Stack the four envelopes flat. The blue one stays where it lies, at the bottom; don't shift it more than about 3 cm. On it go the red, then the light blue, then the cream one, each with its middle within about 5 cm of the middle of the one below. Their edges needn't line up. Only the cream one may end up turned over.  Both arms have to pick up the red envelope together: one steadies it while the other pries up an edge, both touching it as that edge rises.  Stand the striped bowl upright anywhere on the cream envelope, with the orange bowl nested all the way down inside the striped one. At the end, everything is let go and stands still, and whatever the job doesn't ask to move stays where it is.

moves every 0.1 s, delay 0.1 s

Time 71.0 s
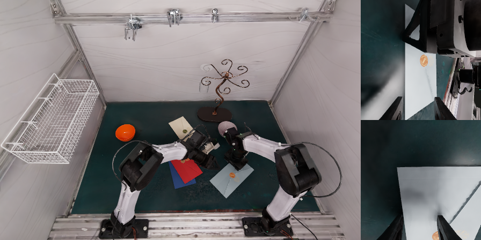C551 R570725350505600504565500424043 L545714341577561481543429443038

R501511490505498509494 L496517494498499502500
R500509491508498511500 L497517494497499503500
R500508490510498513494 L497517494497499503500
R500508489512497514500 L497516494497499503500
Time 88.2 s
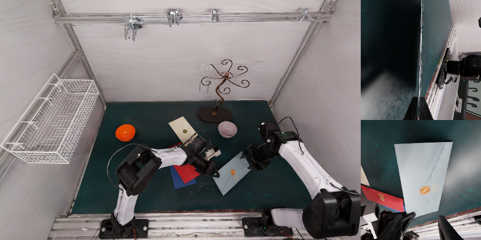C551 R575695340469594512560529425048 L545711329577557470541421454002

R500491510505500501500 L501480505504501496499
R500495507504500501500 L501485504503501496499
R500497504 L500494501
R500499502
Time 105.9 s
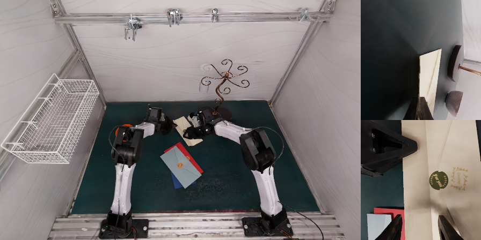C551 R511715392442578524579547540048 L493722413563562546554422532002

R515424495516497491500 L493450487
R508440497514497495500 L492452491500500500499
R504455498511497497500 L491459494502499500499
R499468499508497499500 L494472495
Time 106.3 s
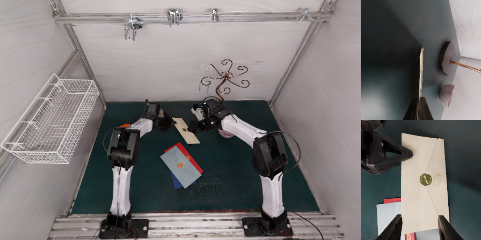C551 R516699391448579532582536544048 L492711411563563545554422532002

R496473500507497500500 L497479496
R494473501507497502500 L499482496
R493471502508497503500 L499482497
R492471502508497503500 L500481497
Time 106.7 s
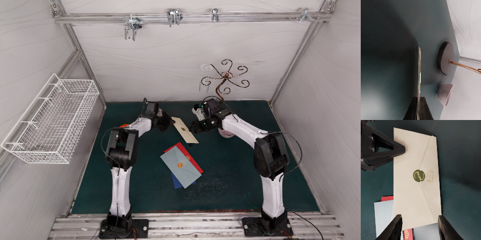C551 R517700390450580532583535543048 L491711411563563545554423532002

R492471502508497503500 L500481498
R492473502507497503500 L500482498
R494479503506498502500 L500488498
R497489502503499501500 L500498498
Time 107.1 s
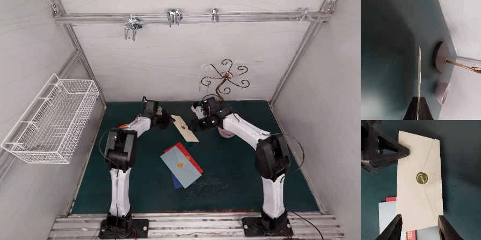C551 R515693391447577536581534548048 L491705411563561547554421530002

L500506498
R500505500 L500508498
R500505500 L500508498
R500505500 L500507498
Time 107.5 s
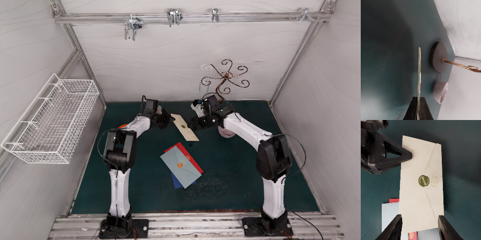C551 R515691391447576536581534548048 L491704410563561547554421530002

R500505500 L500506499
R500505500 L499505500
R500505500 L499504501
R500504500 L500503501
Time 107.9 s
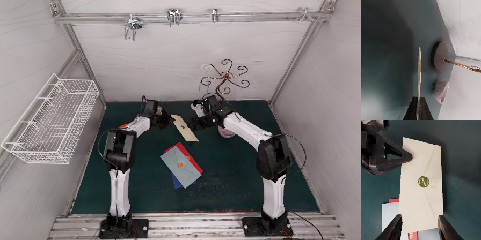C551 R515691391447576536581534548048 L491705410563562547554422530002

R500504500 L500503500
R500504500 L500503501
R500504500 L500503501
R500504500 L500503500
R500504500 L500503500
R500504500 L500503500
R500504500 L500503500
R500504500 L500503500
R500503500 L500503500
R500503500 L500502500
L500502500
R508500496501500498500 L500501494
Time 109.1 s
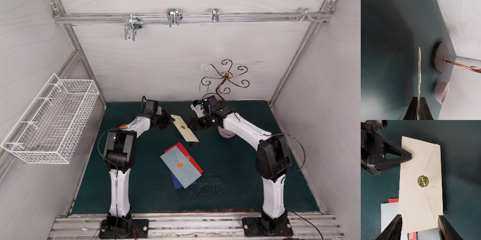C551 R515692391447577536581534548048 L491706410563562547554422531002

R515500492502499495500 L501499487500502500499
R527496480505498490500 L501495473500503500499
R538486471508497487500 L501484464502505499499
R551473465512495482496 L503469454506507498499
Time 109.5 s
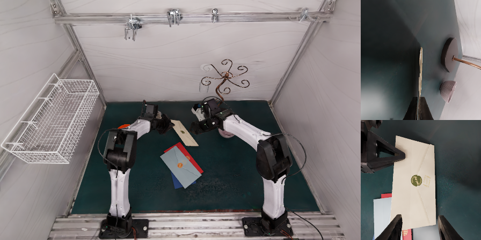C551 R520698386454582534583527549048 L490713402562566542555425537002

R558466465514493478500 L506459448508509497499
R565476478513491472495 L508460443509511497499
R570492489509490468500 L510465441508512497499
R570511508505489466500 L510473439508513497499
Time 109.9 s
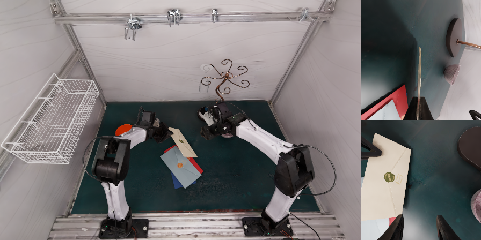C551 R535689378468585542581502558042 L489707384565566538557424532002

R571523521502489466500 L509478438507513498499
R560527527500490470500 L509485446507512498499
R547527530499490475500 L509489454507511497499
R533520523500491481500 L508494468507509497499
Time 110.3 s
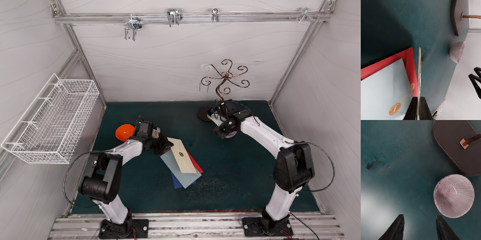C551 R553698386490591541574479564042 L490707365569565532560424526002

R525513517500492486500 L506496477506508497499
R518505510501494490500 L506492488507506497499
R513501509502496494500 L507488493507505497499
R510497506502498496500 L507485496507505497499
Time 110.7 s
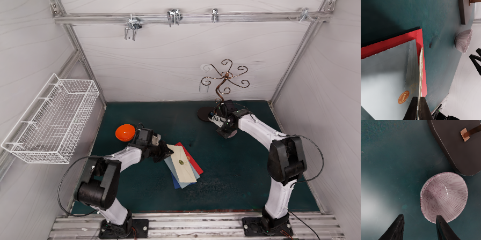C551 R558704389498592539566472570042 L490710359570565530560424524002

R508496505 L507484498507504497499
R507497504 L506485498506504498499
R506497504 L505485498505504498499
R506497504 L505485498505503498499
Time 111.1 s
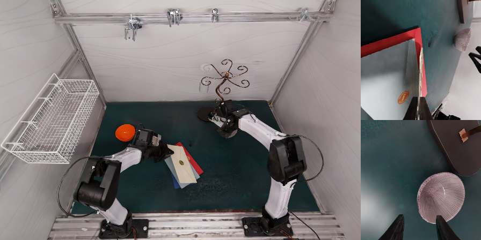C551 R558703390499592540565470570042 L491710359570564530560423523002

R506497503 L505485498505503498499
R505497503 L504487498504503498499
R503497503 L503492498502502499499
R501497502 L501498499
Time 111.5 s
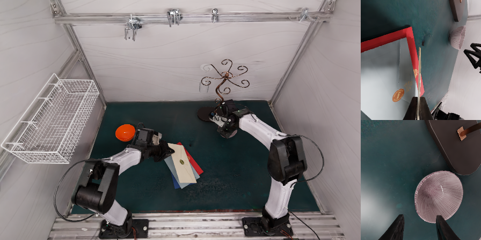C551 R560703390500591540565469570042 L492706359572562531559422518002

R500498501
hold
hold
L499511500
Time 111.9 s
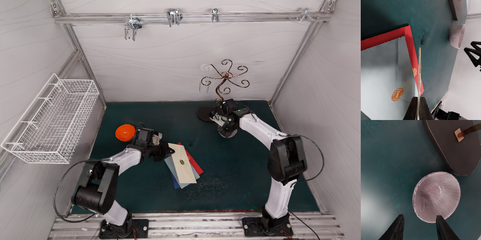C551 R560703391500591541565469569042 L492707358572562531560422518002

L497521500
L493530499
L490536498
L491532500
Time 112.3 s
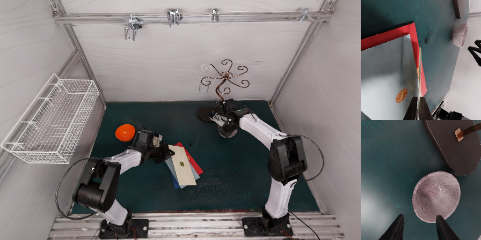C551 R560703391500591541565469569042 L491712357573562529560422518002

L491526502
L496517504501499500514
L498512504501499500511
L500506504500498500521
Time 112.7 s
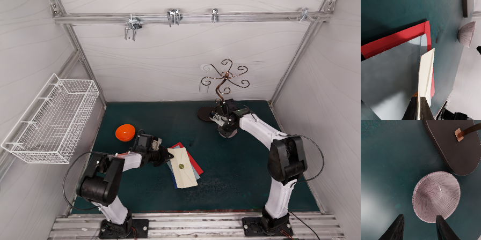C551 R560703391500591541565469569042 L491716357573561530559421517013

L502503504500498501512
L500505503499498501507
L499505503
L498505504499497501500
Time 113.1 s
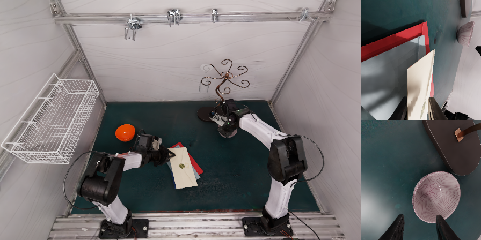C551 R560703391500591541565469569042 L491716357573561530559421516024

L498505504499497501500
L498505504499497501500
L498505504499497501500
L498505503
L499505502
L499504501
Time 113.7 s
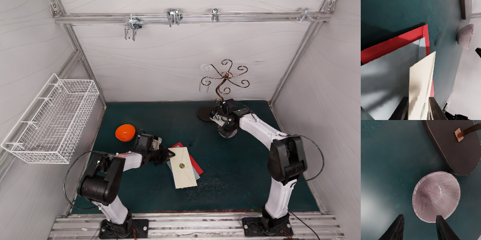C551 R560703391500591541565469569042 L491717358572561531559421517024

L500503500
hold
hold
hold
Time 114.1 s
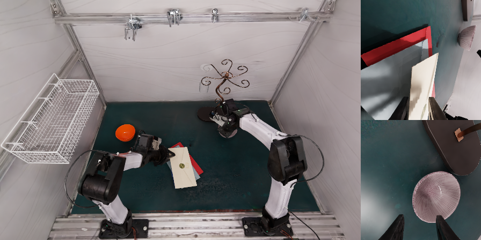C551 R560703391500591541565469569042 L491717358572562532559422518024

hold
L495498497
R500501499 L490495496
L480490493
L472485490
L466475487
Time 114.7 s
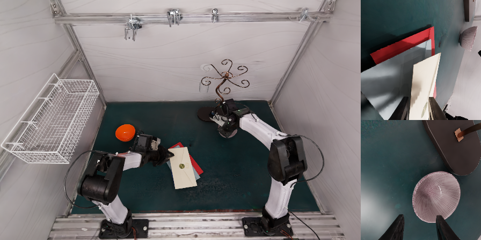C551 R560703391500591541565469569042 L486716358571563532560422520024

L465471483501503499500
L465468487505506507500
L464466494510508515500
L462465505515511523507
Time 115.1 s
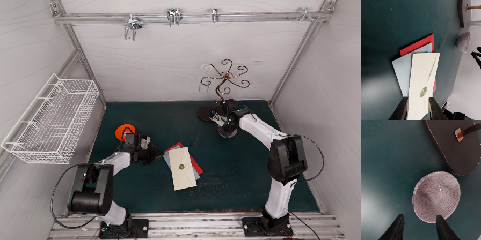C551 R560703391500591541565469569042 L475708357568564535563424516024

L457470511517511530507
L453479515515512535506
L451485517513513537500
L449489520511515539505
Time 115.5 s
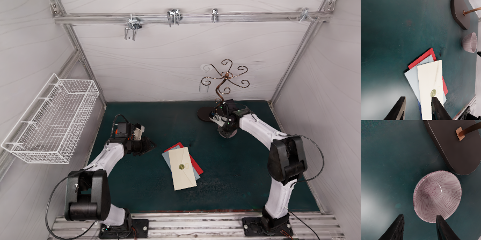C551 R560703390500591541565469570042 L463698364552575542583444497032

L448496522509515541500
L449502522506517542505
L449502523504517542500
L448503525502518543500
